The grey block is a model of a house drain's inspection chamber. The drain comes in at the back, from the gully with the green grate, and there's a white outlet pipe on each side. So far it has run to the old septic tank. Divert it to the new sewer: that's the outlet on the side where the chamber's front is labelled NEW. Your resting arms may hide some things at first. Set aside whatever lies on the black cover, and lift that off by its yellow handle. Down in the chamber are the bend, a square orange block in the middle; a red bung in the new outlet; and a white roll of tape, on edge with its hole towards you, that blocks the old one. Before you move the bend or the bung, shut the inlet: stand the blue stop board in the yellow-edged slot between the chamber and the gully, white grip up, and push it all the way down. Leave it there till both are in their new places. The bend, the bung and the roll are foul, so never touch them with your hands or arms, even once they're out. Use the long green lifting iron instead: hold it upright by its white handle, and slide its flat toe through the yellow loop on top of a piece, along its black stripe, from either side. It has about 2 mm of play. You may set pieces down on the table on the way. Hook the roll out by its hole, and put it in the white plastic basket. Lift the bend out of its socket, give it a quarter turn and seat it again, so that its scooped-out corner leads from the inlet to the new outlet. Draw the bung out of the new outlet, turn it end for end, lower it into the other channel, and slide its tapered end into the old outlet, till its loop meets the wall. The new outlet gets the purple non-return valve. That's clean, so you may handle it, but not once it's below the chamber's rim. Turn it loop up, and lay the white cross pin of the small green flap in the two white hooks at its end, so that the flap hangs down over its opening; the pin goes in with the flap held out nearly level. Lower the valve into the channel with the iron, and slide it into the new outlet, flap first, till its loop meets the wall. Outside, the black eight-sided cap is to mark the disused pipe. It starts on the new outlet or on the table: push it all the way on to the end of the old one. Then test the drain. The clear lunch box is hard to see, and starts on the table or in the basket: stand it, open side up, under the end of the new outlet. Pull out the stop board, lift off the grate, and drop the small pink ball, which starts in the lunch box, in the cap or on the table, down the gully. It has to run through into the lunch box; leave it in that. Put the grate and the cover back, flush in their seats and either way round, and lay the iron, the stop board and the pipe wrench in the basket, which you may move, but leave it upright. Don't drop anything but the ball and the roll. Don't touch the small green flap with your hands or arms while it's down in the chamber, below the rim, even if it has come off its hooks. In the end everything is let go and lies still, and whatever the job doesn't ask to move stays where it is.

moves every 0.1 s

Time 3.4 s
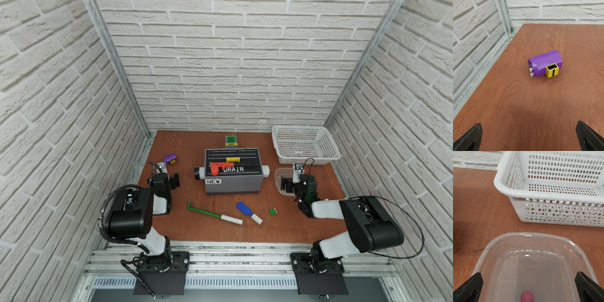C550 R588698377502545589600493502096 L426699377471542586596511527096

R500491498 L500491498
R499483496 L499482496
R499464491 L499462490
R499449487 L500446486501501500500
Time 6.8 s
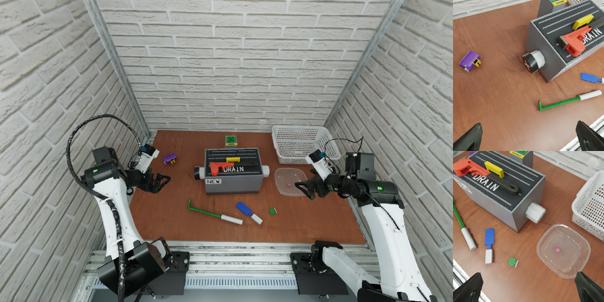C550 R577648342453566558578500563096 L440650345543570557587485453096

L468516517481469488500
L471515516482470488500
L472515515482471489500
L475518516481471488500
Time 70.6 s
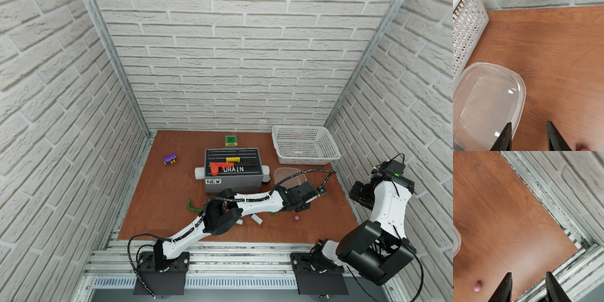C550 R639675332522594525576500435036 L595695344560568543531530410036

R501497504 L501498500
R500498502
hold
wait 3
L494490506500506499500
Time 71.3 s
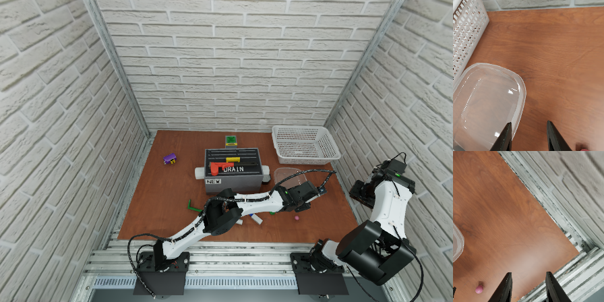C550 R639674333522594527576501435036 L595695345560567543530531410036

L488482513500512498500
L483490516499518500500
L478494521499522501500
L481492519500525498500
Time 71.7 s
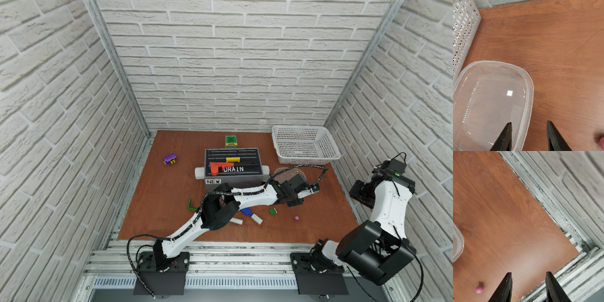C550 R639674333522594527576501435036 L590698351563570534517530406036

L484493512500527497500
L490488502501524496500
L495481498502520495500
L499478493502515495500
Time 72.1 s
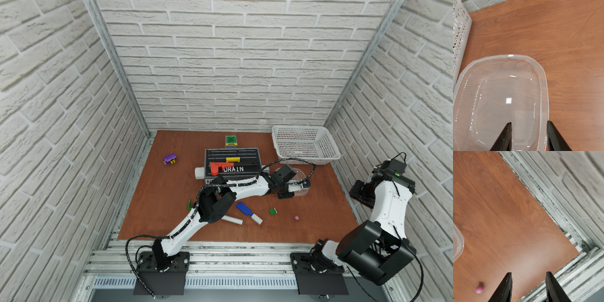C550 R639674333522594527576501435036 L586701356568570522500530405036

L500479491501510495500
L498480493500506496500
L497481495500504497500
L496481496499503497500
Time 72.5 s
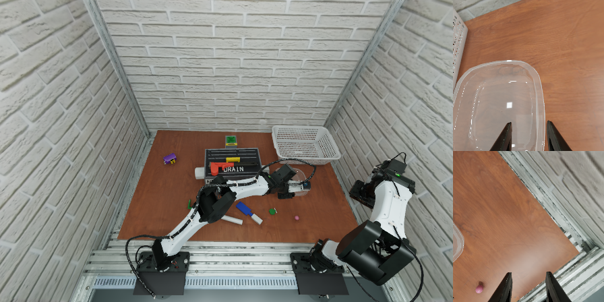C550 R639674333522594526576501435036 L587700355570569519495531405036

L496481496499503497500
L497483496499502497500
L498489497
L498498499
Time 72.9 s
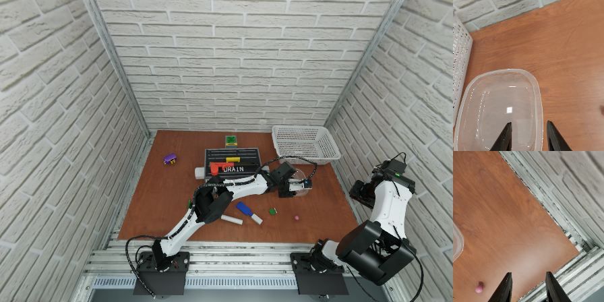C550 R639674333522594526576501435036 L587694353573566517494532405036

L498505500
L498507501
L499505502
L500504502
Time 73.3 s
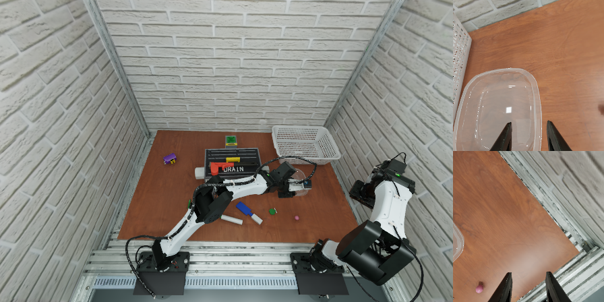C550 R639674333522594526576501435036 L586694353573567517494531405036

L500504502
L500504501
L500504500
L500504500
L500504500
L500504500
L500504500
L500503500
L500503500
L500503500
L500503500
L500503500
L500503500
L500503500
L500503501
L500503500
L500503501
L500502500
L500501501
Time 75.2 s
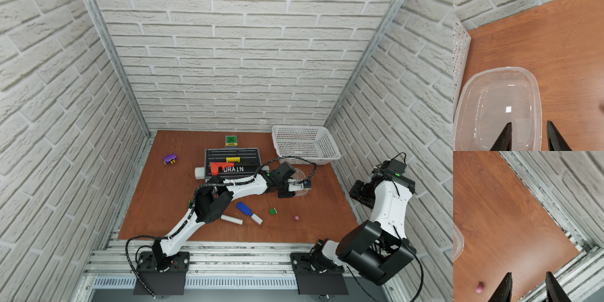C550 R639674333522594526576501435036 L586695353572567517494531405036

L500500501
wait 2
L504517500500500502500
L507535500499500504500
L512539500499500502500
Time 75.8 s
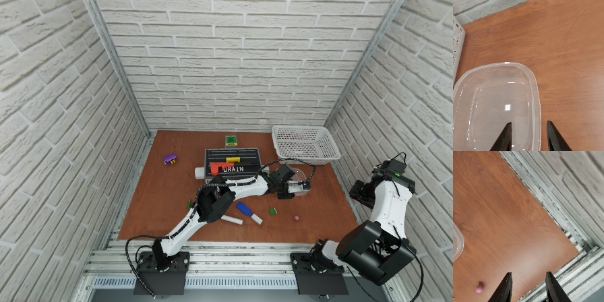C550 R639674333522594526576501435036 L586702354570569517493530405036

L514532501
L514518500
L516506500502500496500
L515495500503500494500
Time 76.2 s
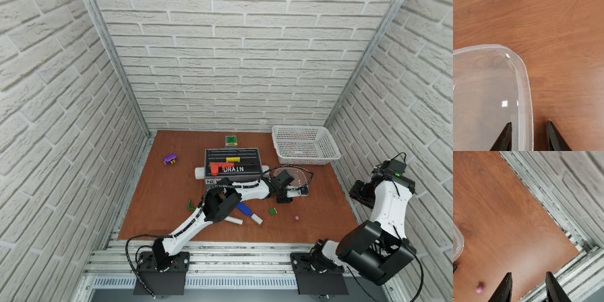C550 R639674333522594526576501435036 L588713355569571516493529404036

L513492500503500494500
L510491500502500495500
L509490501502500496500
L507492499501500497500
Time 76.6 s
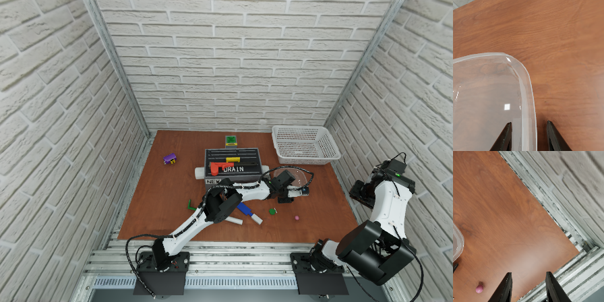C550 R639674333522594526576501435036 L590712355571569518494531405036

L506493499
L506494499
L505494498
L505494498
L505494498
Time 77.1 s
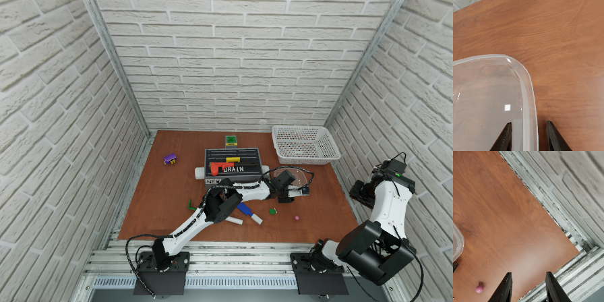C550 R639674333522594526576501435036 L590712355571568518494531405036

L504495498
L503496499
hold
hold
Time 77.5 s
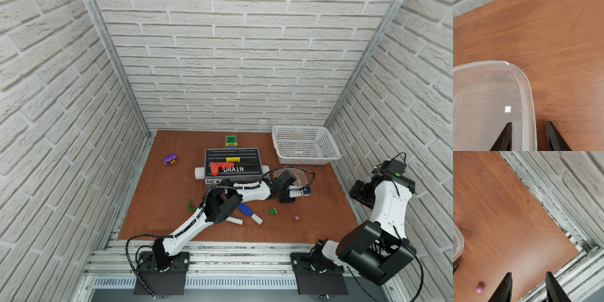C550 R639674333522594526576501435036 L591711355572567518495531405036

hold
L499500501500500500464
L499499501500500500464
L499500501500500500487
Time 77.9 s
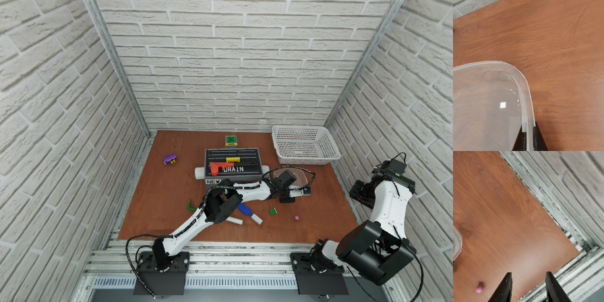C550 R639674333522594526576501435036 L592711355572567518495532405007

L499501500500500500494
L499501500500501500494
L499501500500501500494
hold
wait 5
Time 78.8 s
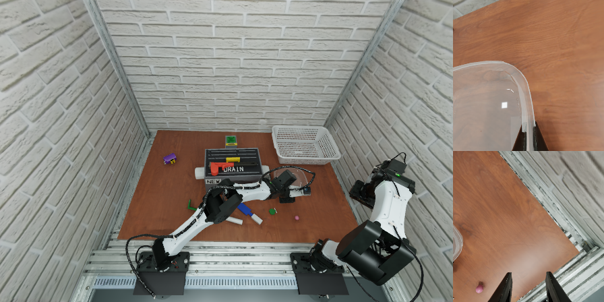C550 R639674333522594526576501435036 L592711355572567518495531405007

hold
hold
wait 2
L491487498499499502494
L483473496498499503494
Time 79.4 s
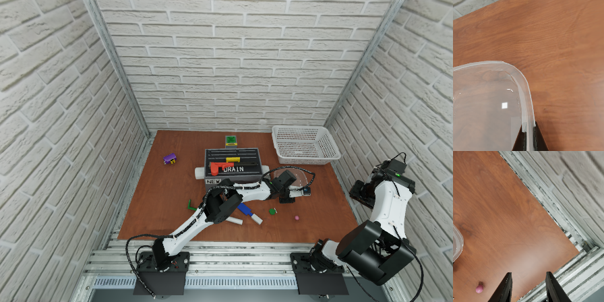C550 R639674333522594526576501435036 L591711354572567517494532405007

L481445496499499501494
L483418498500500499494
L488393502502500496494
L491382503502499495494
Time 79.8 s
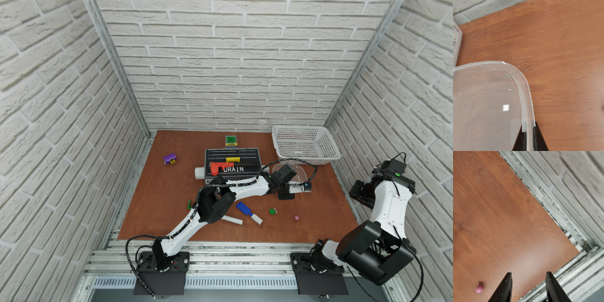C550 R639674333522594526576501435036 L587695353571568517493530405007

L488382506503500493494
L480390506504500493494
L464406513504499496494
L454415521505498497494
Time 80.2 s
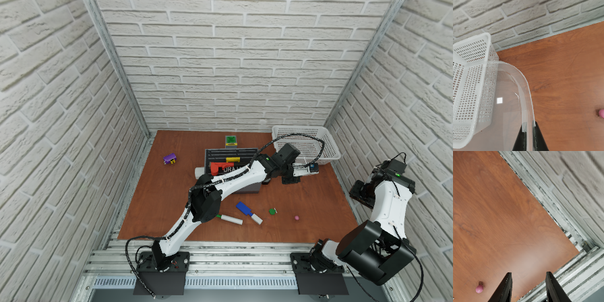C550 R639674333522594526576501435036 L584666358576562520496535406007

L442424528506498499494
L435429530507498499494
L428441527507499502494
L425451523506499503494
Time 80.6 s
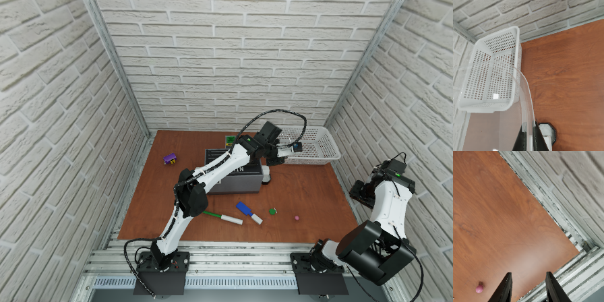C550 R639674333522594526576501435036 L565651371575561527500540408007

L422460518505500504494
L421468514504500505494
L419474510503501506494
L419476507502501506494
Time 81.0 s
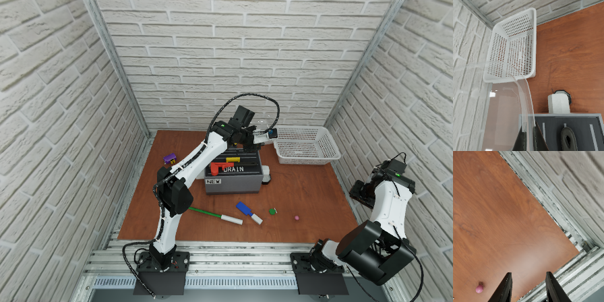C550 R639674333522594526576501435036 L540643381571563533502544410007

L418480502501501506494
L418483497501501505494
L418489490500501505494
L419491485500501505494
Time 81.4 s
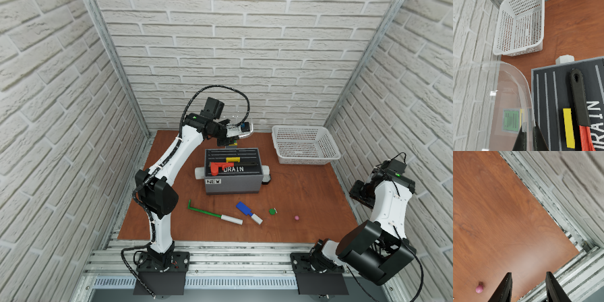C550 R639674333522594526576501435036 L513641386565567536503545411006

L421494480499501504494
L423497477499501503494
L425503471498501502494
L427507468497501501494
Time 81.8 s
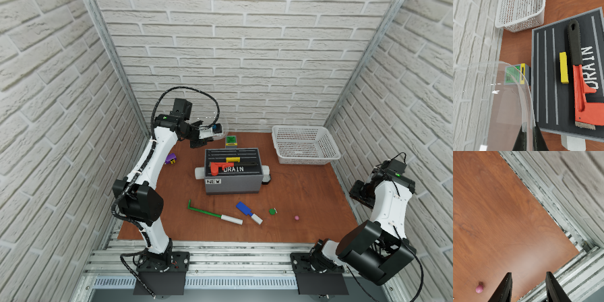C550 R639674333522594526576501435036 L485643384560570539506545411006

L435511464497502500494
L443513462497502498494
L456515462497502497494
L465514464497502496494
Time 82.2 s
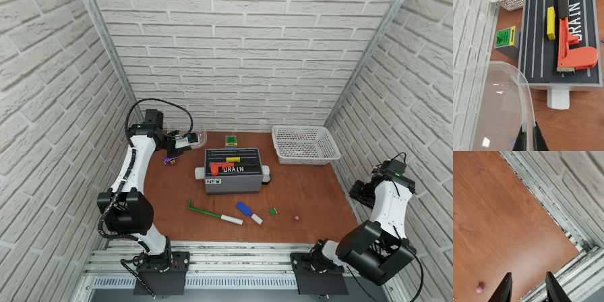C550 R639674333522594526576501435036 L463650377558571540510542410007

L474511468498502496494
L480511471498502495494
L480513473499501495494
L480516474500501494494
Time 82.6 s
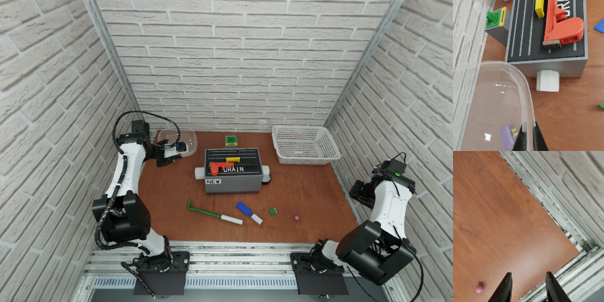C550 R639674333522594526576501435036 L453657371558571540513540409007

L482518475501500494494
L486519476501500494494
L490521476500500493494
L492524477500500493494
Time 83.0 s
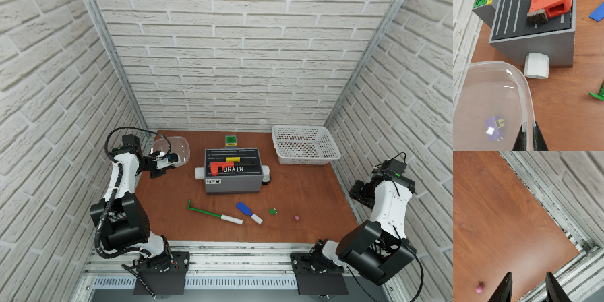C550 R639674333522594526576501435036 L446667365559570541517539409007

L495526478499500493494
L498527479499500493494
L501536479498500492494
L503546478496499490494
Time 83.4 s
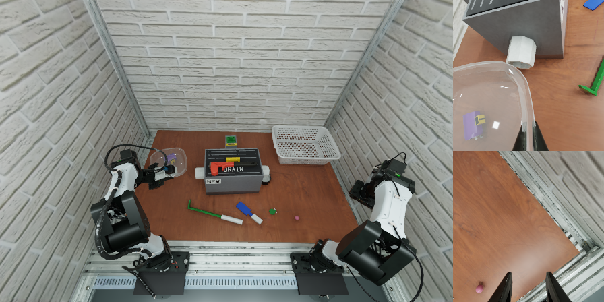C550 R639674333522594526576501435036 L443681359561569540520535409007

L508546481495500491494
L513542488496500492494
L515537497498501494494
L516535501498500495494
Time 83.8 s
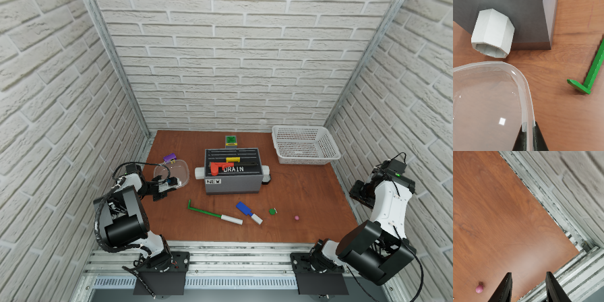C550 R639674333522594526576501435036 L444697355563568537522531407007

L516531504498500496494
L514527505498499497494
L510521503498499497494
L507517501497498497494
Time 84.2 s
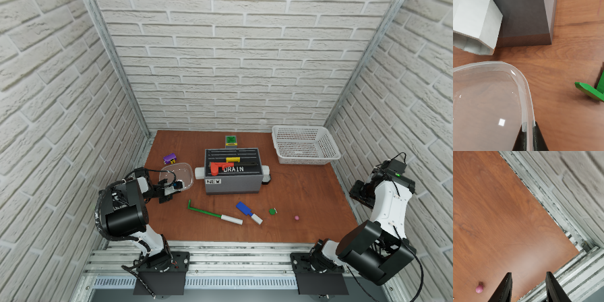C550 R639674333522594526576501435036 L447706357563568538521533408006

L507514498496498497494
L509513496495499497494
L518508495495499497494
L526504495496499498494
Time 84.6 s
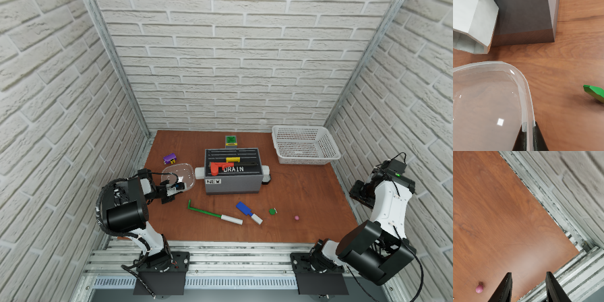C550 R639674333522594526576501435036 L450710358563567539520534408006

L528504495495499498494
L524502498495498498494
L516498504497497498494
L513497505498497499494
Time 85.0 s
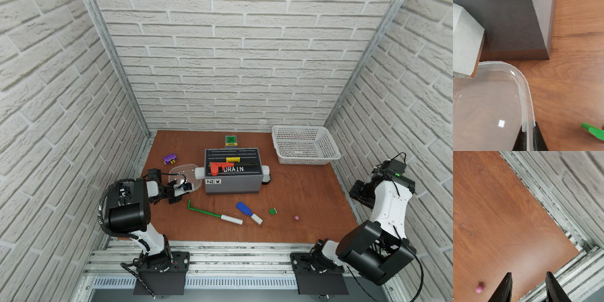C550 R639674333522594526576501435036 L458710359565566538519533408006

L508497502497497499494
L504498499497497499494
L501499496496497499494
L501499495496498499494
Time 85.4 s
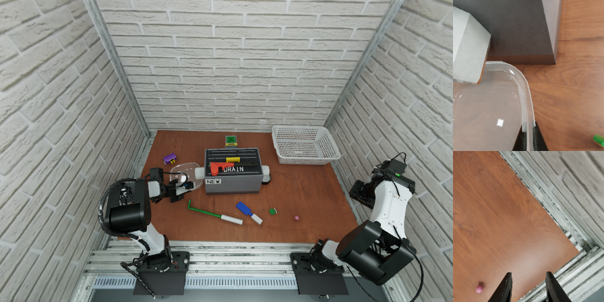C550 R639674333522594526576501435036 L459710360564566539521534408006

L501499494496498499494
L502499494496499499494
L502500494496499499494
L502501494496499500494
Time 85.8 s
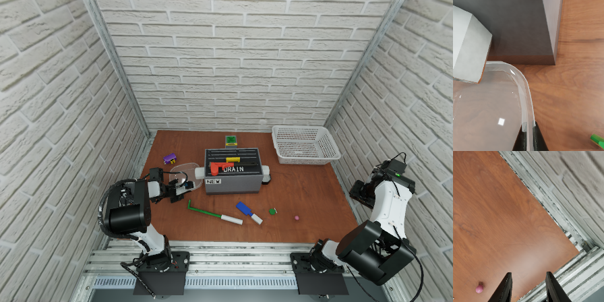C550 R639674333522594526576501435036 L459710360564566539522533408006

L501501496
L501501497
hold
hold
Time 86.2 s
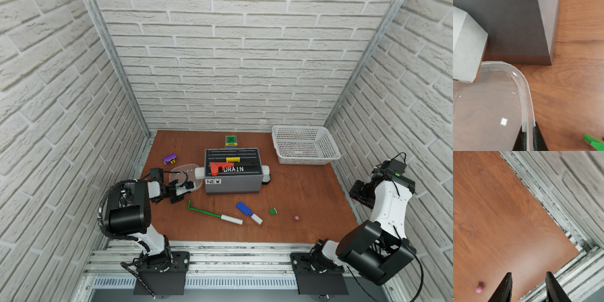C550 R639674333522594526576501435036 L459710359564567538523530407006

hold
hold
hold
L500500501501501500521
L500500501501501500521
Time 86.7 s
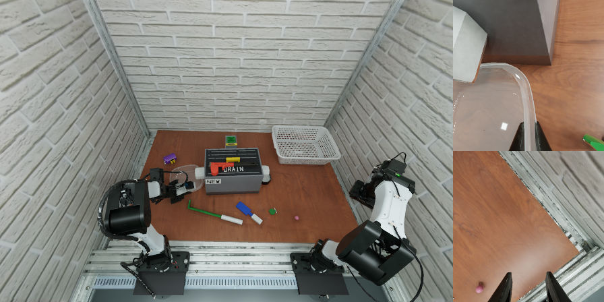C550 R639674333522594526576501435036 L459710359564567538522530407018

L500499501501500500516
hold
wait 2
R497509506501497500500 L498492500500500499500
R495517513502494501500 L495484500
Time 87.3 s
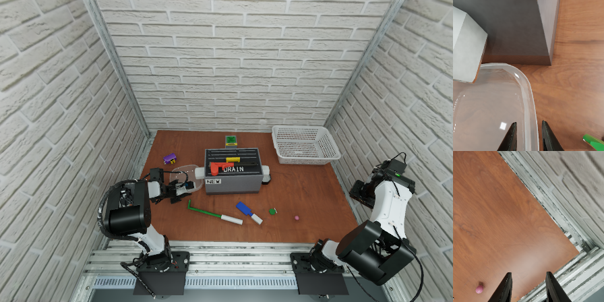C550 R639675334522594527576501436036 L459710358564567537522530407026

R494525527505489501540 L492474498
R494529539508486502540 L491467498
R494525544511485501531 L492470495
R494520544512486500511 L495476491497501498500
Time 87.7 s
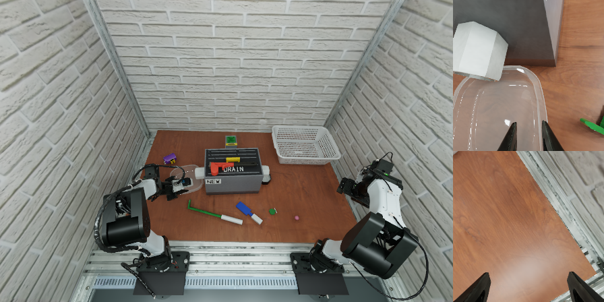C550 R637683343517593533583505444083 L456701359562568539522533408026

R492518543514485500506 L498484491497501497500
R490518544514484500500 L500488494499501497500
R487520543514484500500 L501491497
R485519542514483500500 L502492499
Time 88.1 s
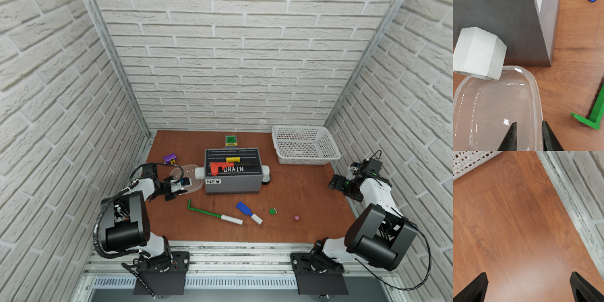C550 R635690354511589544589510456086 L456699357562568538522531408026

R483516540514484500500 L501493500
R482515538515484500500 L501494500
R478515538515483500500 L501494500
R475516537516482500500 L501493501
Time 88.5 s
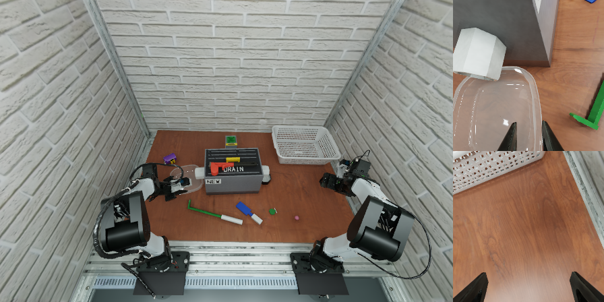C550 R629696364504584554594515471086 L456699357563568538522531407026

R473515536516481501500 L501494501
R471513534517481501500 L501495502
R470510531517481500500 L500496502
R468509528517480500500 L500498501
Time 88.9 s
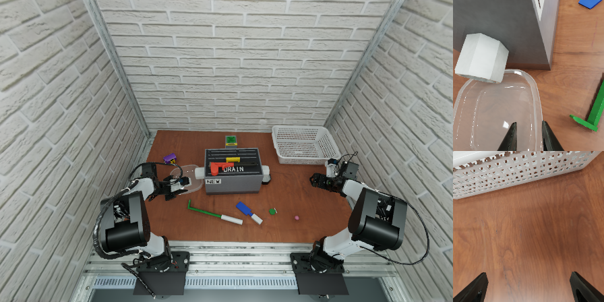C550 R621702372493578562598518488086 L456698357564566538522531408026

R466508525517480500500
R464507523518480500500
R461506520518479500500
R459505518519478501500
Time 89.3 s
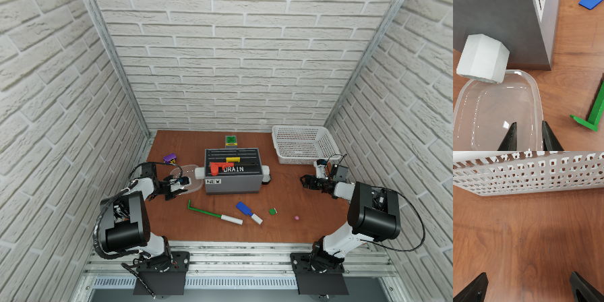C550 R611707378481570569598519507086 L456697357565566538522531408026

R458502515519478501500
R457501511519478501500
R457498507519478501500
R457497504520479501500
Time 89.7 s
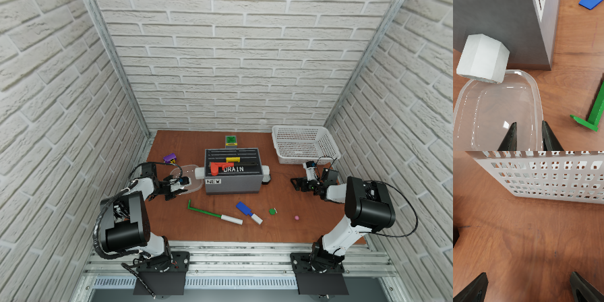C550 R599711380467561572594519528086 L456697357565566538522531408026

R457496499520479501500
R456495496519479501500
R456492493520478501500
R456490491520478501500
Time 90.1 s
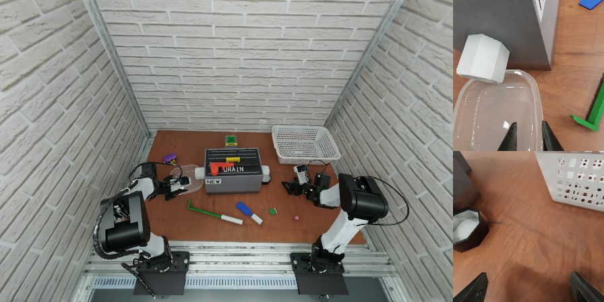C550 R587713378453551572587515546086 L456697357565566538522531408026

R457490486520478501500
R457489482520478501500
R460487482520479502500
R463485482519480502500
